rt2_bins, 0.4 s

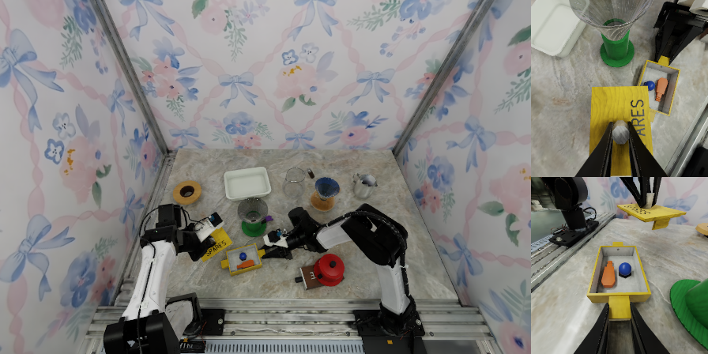R 215 83 22, -26 89 -37, 96 28 1, 26. L 219 263 110, 37 -45 -81, -80 -60 -3, 18. Camera -120 83 879, 63 0 -78, 0 -100 1

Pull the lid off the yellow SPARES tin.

0 128 128 128 128 128 128 255 135 166 121 128 127 162 255
